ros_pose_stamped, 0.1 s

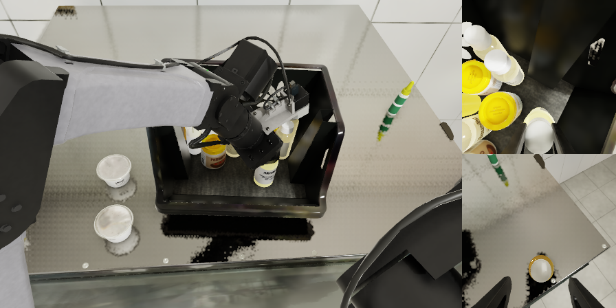R 162 -460 125, 53 -36 -77, -57 -82 0, 59. L 304 -140 100, 21 -56 -80, -93 -37 1, 27. Camera -74 3 556, 63 -12 -76, -12 -99 5
right_pose: {position: {x: 0.1620, y: -0.4598, z: 0.1249}, orientation: {x: 0.898, y: -0.279, z: 0.325, w: 0.101}}
right_gripper: {position: 0.0594}
left_pose: {position: {x: 0.3040, y: -0.1400, z: 0.1000}, orientation: {x: 0.787, y: -0.530, z: 0.259, w: 0.182}}
left_gripper: {position: 0.0269}

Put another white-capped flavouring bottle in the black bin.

right_pose: {position: {x: 0.1620, y: -0.4598, z: 0.1250}, orientation: {x: 0.898, y: -0.279, z: 0.325, w: 0.101}}
right_gripper: {position: 0.0601}
left_pose: {position: {x: 0.3065, y: -0.1495, z: 0.1096}, orientation: {x: 0.772, y: -0.537, z: 0.279, w: 0.195}}
left_gripper: {position: 0.0000}
